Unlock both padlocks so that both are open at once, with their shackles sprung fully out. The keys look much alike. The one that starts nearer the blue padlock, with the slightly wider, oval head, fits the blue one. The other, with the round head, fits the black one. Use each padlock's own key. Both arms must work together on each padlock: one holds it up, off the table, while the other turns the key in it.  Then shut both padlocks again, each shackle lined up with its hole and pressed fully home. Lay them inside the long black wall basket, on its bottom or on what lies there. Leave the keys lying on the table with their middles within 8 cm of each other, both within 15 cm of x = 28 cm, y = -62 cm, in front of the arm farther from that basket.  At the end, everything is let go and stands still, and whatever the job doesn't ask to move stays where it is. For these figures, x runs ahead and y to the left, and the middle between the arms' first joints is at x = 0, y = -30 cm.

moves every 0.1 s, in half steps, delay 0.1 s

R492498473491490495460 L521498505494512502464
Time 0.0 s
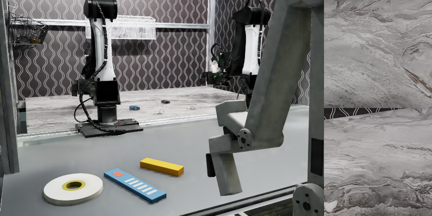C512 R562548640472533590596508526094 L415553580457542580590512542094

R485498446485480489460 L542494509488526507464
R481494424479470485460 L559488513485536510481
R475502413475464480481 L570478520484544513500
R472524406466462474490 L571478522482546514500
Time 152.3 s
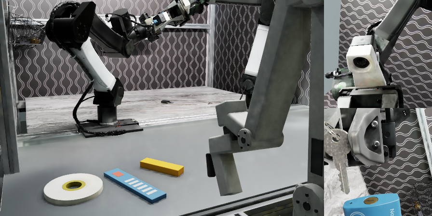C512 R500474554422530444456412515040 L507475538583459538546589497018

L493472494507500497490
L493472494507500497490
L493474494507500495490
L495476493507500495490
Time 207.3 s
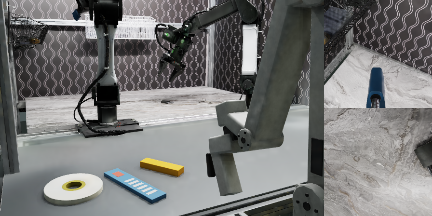C512 R503537587453588500583544534059 L414465570438542566567484573005

R523538508526466473500 L431460478478484511496
R523538508525466471500 L431460478480484508496
R522536506525466471500 L432464475480484508496
R520534503521468472500 L441468476481486507496
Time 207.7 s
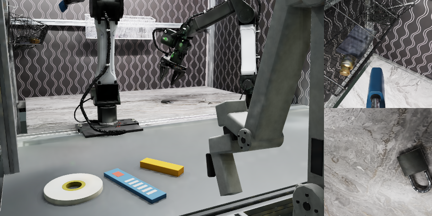C512 R505542589461592504582533546059 L402457569430541558560491579005

R518526502520470475500 L454478477481490505496
R520530503522468474500 L476492482484494502496
R521532505521468472500 L490502485487496501496
R523536504521468472500 L499510486489498498496
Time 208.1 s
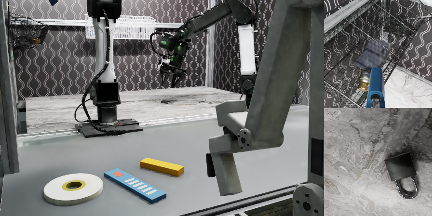C512 R507546590467594508580523556059 L395452567425541552556497583005

R520530503516474474500 L499508487491498499496
R522526500517474476500 L497506488493498498496
R521526498515476477500 L497504488494498500496
R521528498514474475500 L497504488494498500496
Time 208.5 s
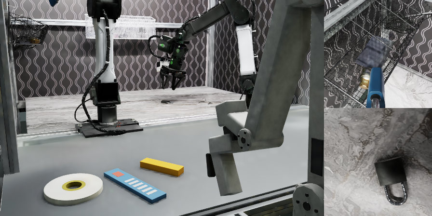C512 R507549591472595512576514563059 L395453567426542552556498583005

R523532499514476475500 L497504488494498500496
R523534499514476475500 L497504488496496500496
R523528498513478478500 L497504488495496498496
R522526496509480479500 L498504490495496498496
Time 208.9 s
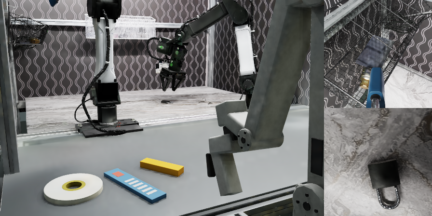C512 R508551592476596515573508568059 L395453567426543552557499582005

R521524494507482480500 L498502490
R519522493506486483500 L496500491
R519520493504486483500 L496500491
R519518493504486483500 L496500491
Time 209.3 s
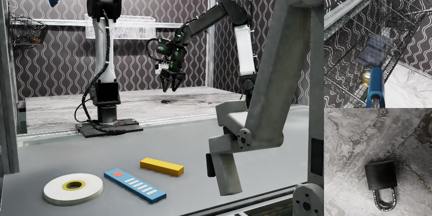C512 R508552593477596516572505570059 L395453567426544551557499582005

R519518493504488483500 L497500493
R519518493502488484500 L497500493
R518518491502488484500 L496500491
R518518491502488484500 L496500491
R518518491503488486500 L496500491
R518518491503488486500 L496498491
R518518491503488486500 L497500493
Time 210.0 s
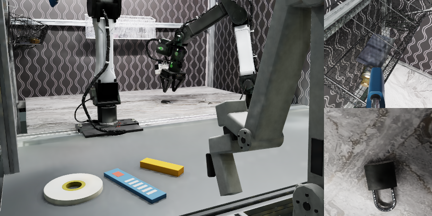C512 R508552593478596516571505570059 L395453567426544551557499582005

R518518491502488484500 L497498493
R518516491502488484500 L496500495
R519516493503490486500 L496500495
R519514493501490487500 L496498495
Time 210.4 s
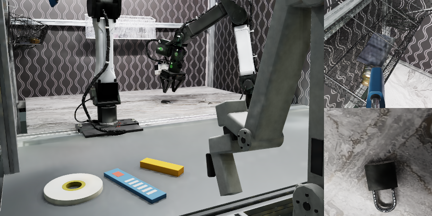C512 R508552592478596517570504571059 L395453566426544551557500582005

R519512493501492487500 L496498495
R519512493501492487500 L497498493
R519512493501492487500 L497498493
R519512493501492487500 L497500493
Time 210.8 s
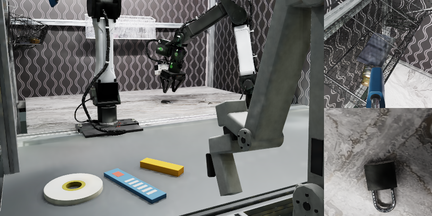C512 R508553593478596517570503571059 L395453566426544551557500582005

R519512493501492487500 L497498493
R519512493501492487500 L497498493
R519512493501492487500 L497498493
R514512492500494489500 L497498493
R511508496500496494500 L497498493
R507504497 L496498495
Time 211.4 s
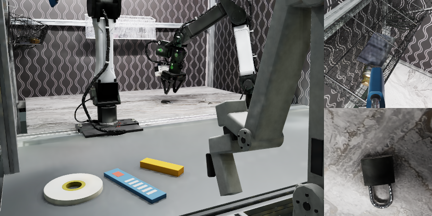C512 R510554592482597516568500573059 L395453566426544551556500583005

R504502499 L497500497
R504502499
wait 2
R491516510501492497500 L478512504488506503496
R478532521501484497500 L459524512477514507496
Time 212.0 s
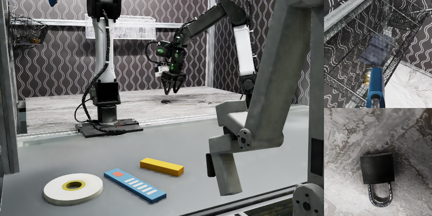C512 R510554592483597516567500574059 L394453566426544550556500583005

R469544529500480500500 L446534521467522509496
R458540536502480506500 L448536531462532508496
R459520531503486512500 L453530538463538510496
R461508522503490514500 L456528535461538511496
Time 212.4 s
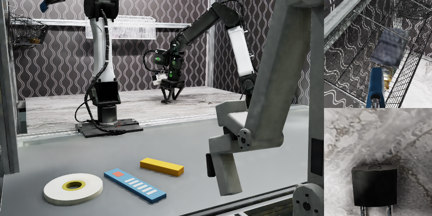C512 R510563594487598514560497580059 L384459567427550546559514579005

R467504515501494513500 L459528531461540511496
R474508510500498511500 L457530532461540509496
R480516508499500509500 L456532530461538509496
R484518508498500507500 L458536529461538509496
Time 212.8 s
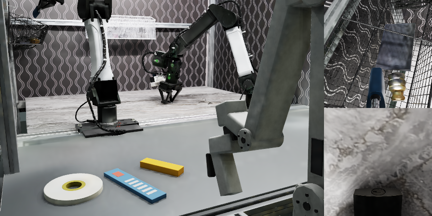C512 R507565595484598515558497582059 L374464570431556546569531566005

R489514504498500507500 L463540532464534506496
R493512503 L463542532470530505496
R496512501 L468542534479522502496
R498512501 L470544533487516501496
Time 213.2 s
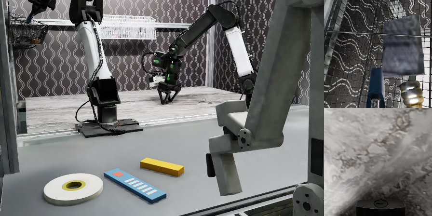C512 R505566596482597515557498582059 L365470575434561544574543551005

R500512500 L474536532496512500496
R501512502 L472528532500510500496
R501512502 L471526535503508501496
R502512499 L470528538504508500496
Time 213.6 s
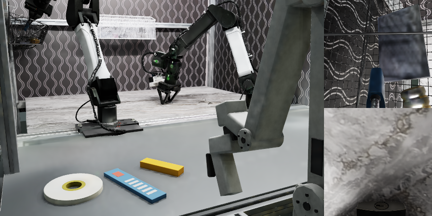C512 R505566596481597515557499582059 L361476577437565542577545546005

R502512499 L480514531505508502496
R502512499 L483508528505506502496
R503512501 L482508526505506502496
R503512501 L486508525505506502496
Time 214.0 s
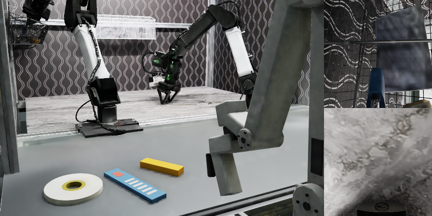C512 R505566596480597515557499582059 L358480580437565542577545545005

R502512499 L485504523505506502496
R502512499 L487500522508506503496
R503510501 L487502522508506503496
R503510501 L485504523505506502496
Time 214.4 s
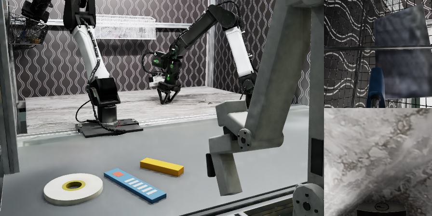C512 R505566596480597515557499582059 L356482581437565543577545545005

R503512501 L485510523504506500496
R502512499 L485512523504506500496
R502510499 L492504518504506500496
R503512501 L496494517505506502496
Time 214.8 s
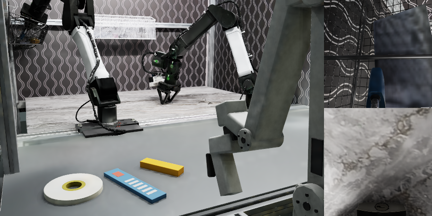C512 R505566596480597515557499582059 L354484582438566542578545545005

R504512500 L498492516506506504496
R502512499 L498492516505506502496
R503510501 L499494513505506502496
R502512499 L499494513505506502496
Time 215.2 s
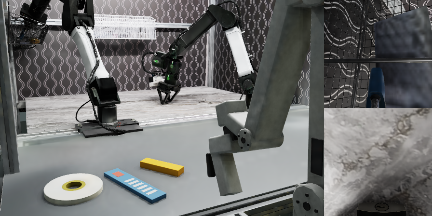C512 R505566596480597515557499582059 L354484583437565543577545545005

R502510499 L501494513505506502496
R503510501 L501496513505506502496
R503512501 L501496513505506502496
R503510501 L503496512504506500496
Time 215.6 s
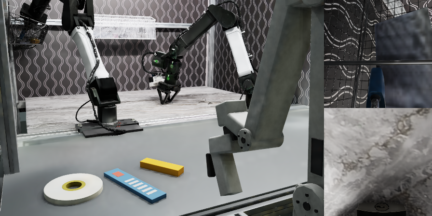C512 R505566596480597515557499582059 L353484583437565543577545545005

R502512499 L503490512505506502496
R503512501 L503490512505506502496
R503510501 L502490510505504502496
R502510499 L503490512505506502496
R503512501 L502490510505504502496
R504512500 L502490510505504502496
R503510501 L503490512505506502496
R502510499 L502490510505506502496
R502510499 L503490512505506502496
R503510501 L503490512505504502496
R503510501 L503490512505504502496
R503510501 L502490510505504502496
R503512501 L503490512505506502496
R502512499 L502490510505506502496
R502512499 L503490512505504502496
R503510501497502499460 L499492513505504502496
R503512501497502499460 L497496514505504502496
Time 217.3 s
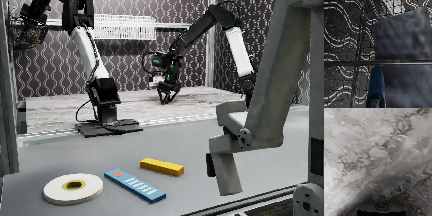C512 R505566596480597515557499582050 L353485583438565543577545545005

R504510500497502499460 L494498517505506502496
R507510502499502496469 L490502519505506502496
R507510502499502496469 L487504522505504502496
R507510502499502496469 L487504522505504502496
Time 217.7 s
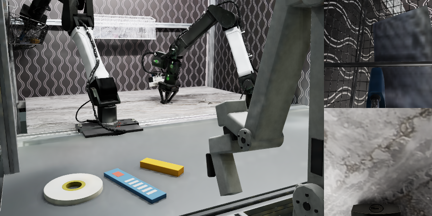C512 R504566596479597514557500582032 L353485584438566542578545544005

R507498502 L487502522505504502496
R507486502 L488502520505504502496
R507462502 L489502517505504502496
R507436502 L493502516504504500496
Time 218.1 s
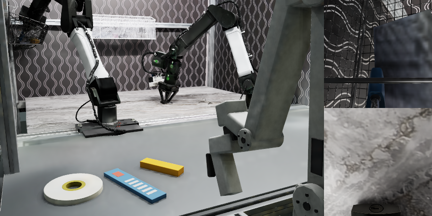C512 R505566595480597514557500582032 L351486585437565543577545545005

R499414503497506503490 L494502513504506500496
R489398504497510514490 L494502513504506500496
R482398498492520524490 L498502511504506500516
R478408494487528533490 L499502513503504501516
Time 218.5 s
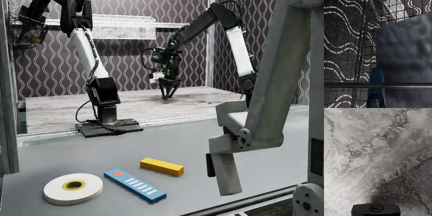C512 R506560595483598512558500581032 L350486585437564543577545545006

R475418491482534537490 L499504513502506499513
R470424490479536540490 L501506513
R470426488478538543490 L503506512
R467428487477538546490 L504508509
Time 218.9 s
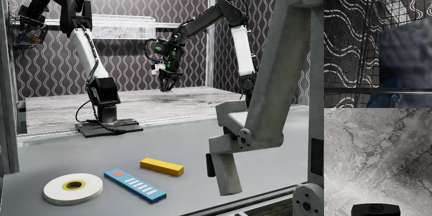C512 R504551593472596509568513572032 L350485586436563544577546545019

R464428486478538547490 L509504505
R460426490478538549490 L512500504
R458422491478538549490 L519496499
R456420491479538551490 L524488495
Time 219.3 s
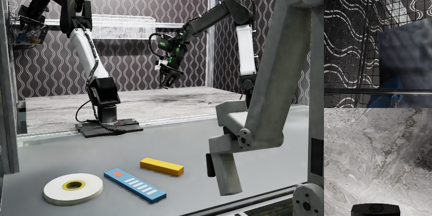C512 R502547590460591505576531557032 L350485586436563544577546545019

R457416493479538551490 L534480487
R456416491479538551490 L544470481501504497500
R453412495480538553490 L556454472
R452412493480538553490 L562442465
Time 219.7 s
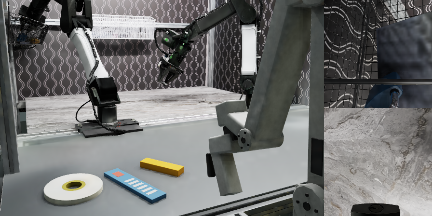C512 R500542589447585506579547538032 L351485584437564543577545545019

R453410488481536555490 L570434460504504500500
R453406490481536555490 L578434457
R457414495488526546490 L567454467
R457414500490526545490 L572464470
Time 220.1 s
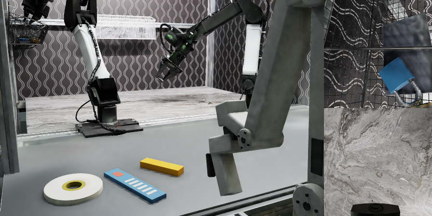C512 R497537586436576508576562519032 L359475579436562545576546545019

R460416501490526545490 L580468469
R465418499491524542490 L584470467
R466414500491524544490 L593476470
R467410502491524544490 L597490473503502497500
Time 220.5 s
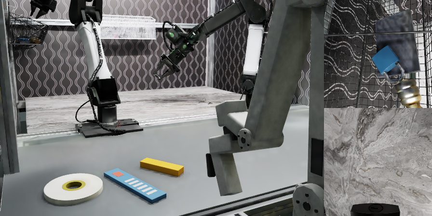C512 R494534585429570510571570506032 L368470575436562545577546544019

R467412502492526546490 L603504479
R472418505496520540490 L573498489
R472416505496522540490 L565496492514502497517
R470412505494522541490 L567508491517504493517
